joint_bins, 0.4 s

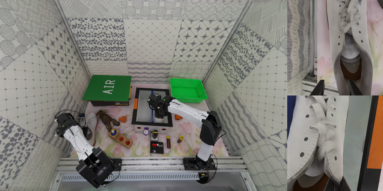R joints 47 106 91 -68 24 38, 306 -80 141, 36 -19 -91, 8 -97 23, 8. L joints 48 61 51 -60 2 46, 156 467 135, 25 21 -95, 6 -98 -21, 36. Camera -132 80 886, 63 -2 -77, -1 -100 2

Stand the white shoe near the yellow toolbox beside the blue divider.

128 129 121 136 128 128 0 128 128 128 128 128 128 101
